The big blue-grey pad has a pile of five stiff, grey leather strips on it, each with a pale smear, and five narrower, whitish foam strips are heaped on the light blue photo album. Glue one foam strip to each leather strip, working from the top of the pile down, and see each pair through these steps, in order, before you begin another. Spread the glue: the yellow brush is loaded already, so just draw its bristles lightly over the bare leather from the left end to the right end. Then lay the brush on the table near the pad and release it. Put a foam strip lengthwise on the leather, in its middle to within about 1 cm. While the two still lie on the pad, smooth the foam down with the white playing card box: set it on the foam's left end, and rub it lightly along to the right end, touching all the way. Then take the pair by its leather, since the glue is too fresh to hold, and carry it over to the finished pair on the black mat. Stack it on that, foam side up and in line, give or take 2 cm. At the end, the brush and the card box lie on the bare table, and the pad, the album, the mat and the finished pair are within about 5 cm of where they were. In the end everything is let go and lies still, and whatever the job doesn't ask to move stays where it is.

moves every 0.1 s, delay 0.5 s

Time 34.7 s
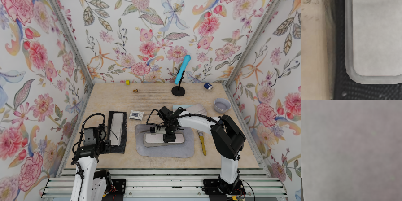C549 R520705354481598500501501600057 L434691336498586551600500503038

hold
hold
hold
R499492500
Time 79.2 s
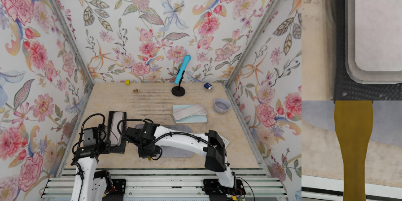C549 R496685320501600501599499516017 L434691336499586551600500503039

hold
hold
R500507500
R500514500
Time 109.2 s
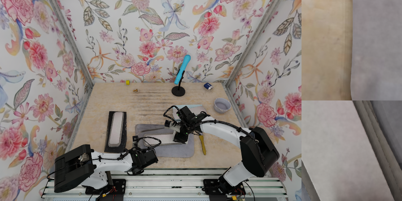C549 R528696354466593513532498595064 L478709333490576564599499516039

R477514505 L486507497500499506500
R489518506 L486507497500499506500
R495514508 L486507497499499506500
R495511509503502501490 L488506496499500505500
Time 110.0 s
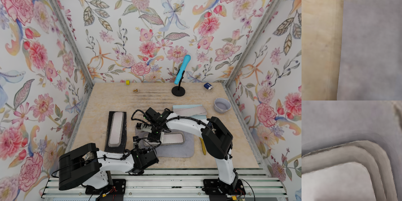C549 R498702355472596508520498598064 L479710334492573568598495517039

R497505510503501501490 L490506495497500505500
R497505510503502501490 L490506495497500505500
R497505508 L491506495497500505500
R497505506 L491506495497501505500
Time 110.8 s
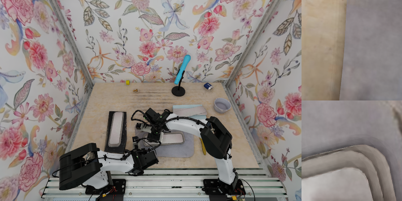C549 R497702356470595509520497598064 L478710335491572569598495518039

R504505503 L492506494496501504500
R508505503 L492506494496501504500
R517504503 L492506494496501504500
R526503502 L493506494496501504500
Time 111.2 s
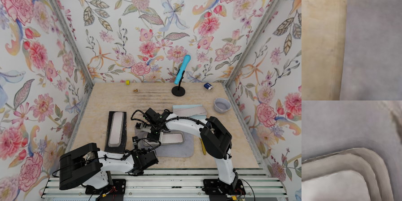C549 R496702356469595509521497598064 L478710335490572569598495518039

R537502503 L493506494496501504500
R548501503500500495490 L493506494496501504500
R558501502500500493490 L493506494496501504500
R561501500499500492490 L493506494496501504500
R560501497499499492490 L493506494496501504500
R557501495499498492490 L493506494496501504500
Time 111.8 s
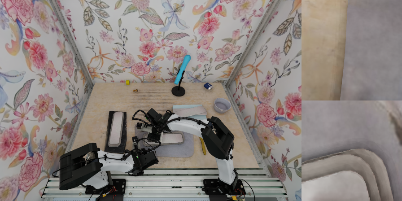C549 R497703356464593511521497598064 L478710335490572569598496518039

R556502493498497492490 L493506494496501504500
R556502492498497492490 L493506494496501504500
R556502491498497492490 L493506494496501504500
R557502490498497492490 L493506494496501504500
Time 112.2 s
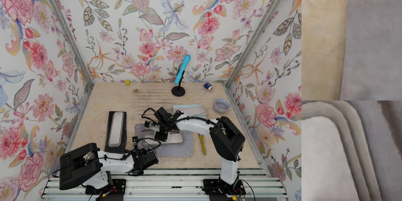C549 R510702358463592513524496597064 L478710335490572569598496518039

R557502490497497492490 L493506494496501504500
R556502489497497493490 L493506494496501504500
R553502488497497493490 L493506494496501504500
R549502486496497493490 L493506494496501504500
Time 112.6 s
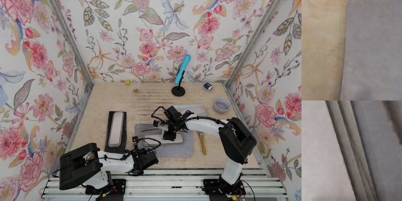C549 R522702359463592514524495597064 L478710335490572569598496518039

R542502486496497493490 L493506494496501504500
R537503485496497493490 L493506494496501504500
R533503484496497493490 L493506494496501504500
R531503484495497493490 L493506494496501504500
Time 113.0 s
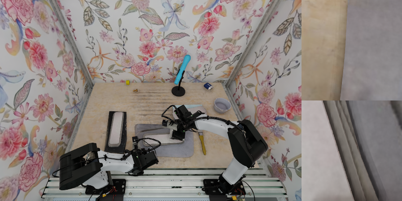C549 R535702360464592515524494597064 L478710335490572569598496518039

R529503484495497493490 L493506494496501504500
R527503484495498492490 L493506494496501504500
R527503484495498492490 L493506494496501504500
R527503483495498492490 L493506494496501504500
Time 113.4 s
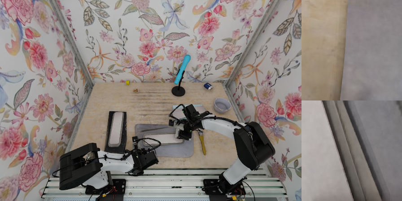C549 R543702360463592515524494597064 L478710335490571569598496518039

R528503483495499492490 L493506494496501504500
R525503483495499492490 L493506494496501504500
R522503483495499493490 L493506494496501504500
R520504483495499493490 L493506494496501504500
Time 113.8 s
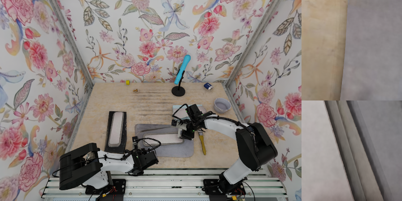C549 R546702361463592515523493597064 L478710335490571569598496518039

R519504483495499493490 L493506494496501504500
R500500500500500500490 L493506494496501504500
L493506494496501504500
L493506494496501504500
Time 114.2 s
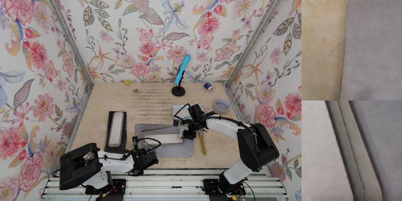C549 R548702361463592515522493597064 L478710335490571569598496518039

L493506494496501504500
L493506494496501504500
L493506494496501504500
L493506494496501504500
L493506494496501504500
L493506494496501504500
L493506494496501504500
L493506494496501504500
L493506494496501504500
R500492499500502500490 L493506494496501504500
R498484499500503501490 L493506494496501504500
R496466500500507503490 L493499494496501504500
R495448501501510504490 L493492494496501504500
R514443501503515508490 L494477497496501504500
R531446501505518511490 L499462501497501502500
R551467496504520512490 L508459506492514500517
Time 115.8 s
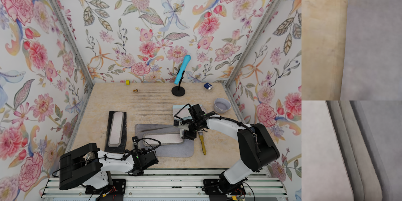C549 R548702361463592515523493597064 L478710335490571569598496518039

R561488492501519512490 L514462510487527499517
R560499489501515513490 L514471509482539500528
R556498491503512513490 L518477507480547502519
R552493495507510513490 L525479507481548500523
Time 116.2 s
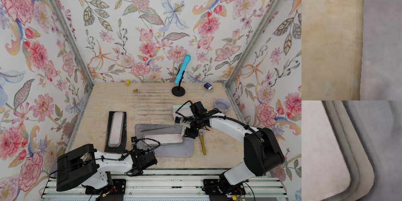C549 R554691361466592520535492593064 L474707332485574566598504518039

R550490498509508513490 L529478508484547498513
R541489500510505512490 L528479507489539496512
R533490500509503511490 L525481507493531495505
R518491502508500509490 L521482506499521494500
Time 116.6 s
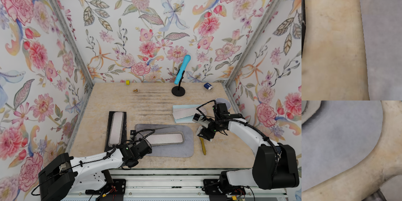C549 R579693357467591527560499580064 L471700334496585552600507495073

R509489503508498508490 L518482509502513493500
R500486507508497507490 L517482511505508493500
R495485508508496506490 L516481514506504493500
R494484509508497505490 L516480516507502493500
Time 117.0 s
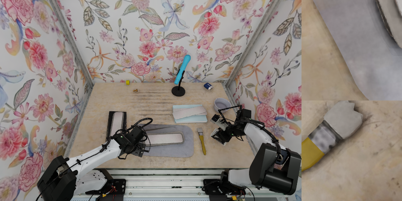C549 R600694355467587535573500568064 L474698334509594532592505460090

R494483510508497505490 L515480516508502493500
R494483510508498504490 L513483515507501493500
R494484510507498504490 L509489511505500495500
R495485509507499504490 L506492507504500496500
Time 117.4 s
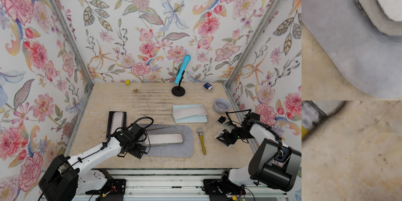C549 R603696353464586535573503568064 L474699333512596527587503451090

R496488507506499503490 L504494505503500497500
R497492504504499502490 L502496503
R499495502
R501497501
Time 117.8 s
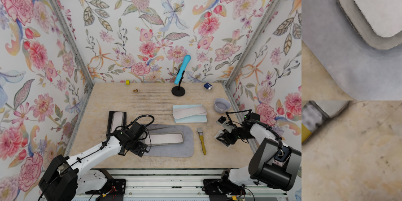C549 R602695354462585536572503569064 L477696336516594530587501450090

hold
hold
hold
hold
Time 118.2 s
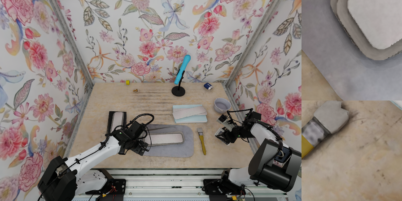C549 R601692356459582540571501570064 L478694337518593532587500450090

R500506500 L507501502499505502500
R500512500 L513502504498509504500
R500524500 L526503509496519508500
R500536499 L536505510493527511500
R499543497 L547507512491537514500
R499543499 L551508512489543516500
